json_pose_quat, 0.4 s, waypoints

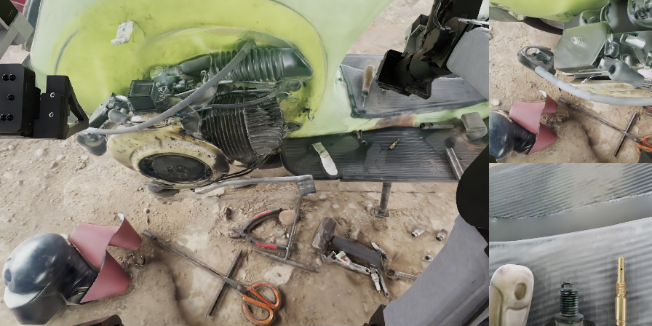R 524 -331 345, 61 -6 -79, -27 -95 -14, 19. L 268 257 506, 45 0 -89, 1 -100 0, 92. Camera 55 0 755, 52 0 -86, 0 -100 0
{"right": {"position": [0.524, -0.331, 0.345], "rotation": [0.020, -0.934, 0.153, -0.322], "gripper": 0.019}, "left": {"position": [0.268, 0.257, 0.506], "rotation": [0.000, 0.973, 0.006, 0.232], "gripper": 0.092}}

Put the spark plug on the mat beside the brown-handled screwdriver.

{"right": {"position": [0.523, -0.330, 0.345], "rotation": [0.021, -0.934, 0.154, -0.323], "gripper": 0.007}}
